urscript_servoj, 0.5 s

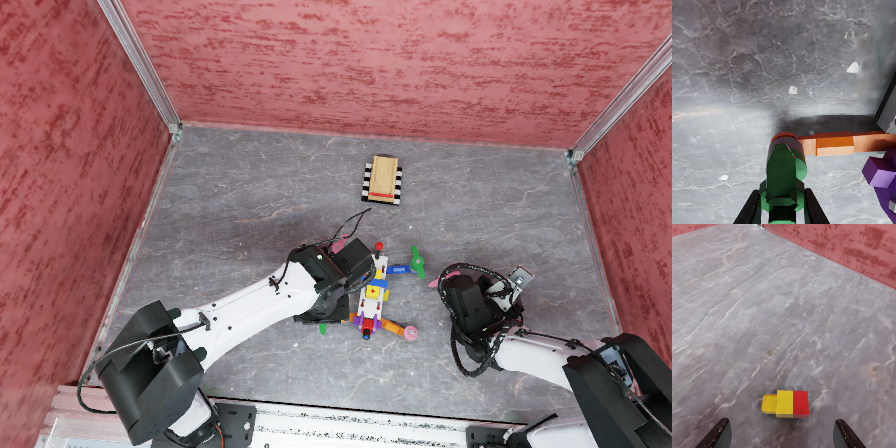R joints 29 95 26 13 60 51, 311 -302 47, 66 -62 -41, -68 -73 1, 57. L joints -45 97 68 -59 0 -52, 213 90 73, 1 -1 -100, 11 -99 1, 25. Camera 25 54 827, 47 3 -88, 8 -100 1
servoj([0.5036, 1.6530, 0.4478, 0.2309, 1.0448, 0.8955]) # right
rq_move(102) # right
servoj([-0.7870, 1.7009, 1.1926, -1.0375, 0.0056, -0.9019]) # left
rq_move(188) # left

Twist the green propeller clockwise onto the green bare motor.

rq_move(99) # right
servoj([-0.7897, 1.7162, 1.1815, -1.0043, 0.0164, -0.9038]) # left
rq_move(221) # left
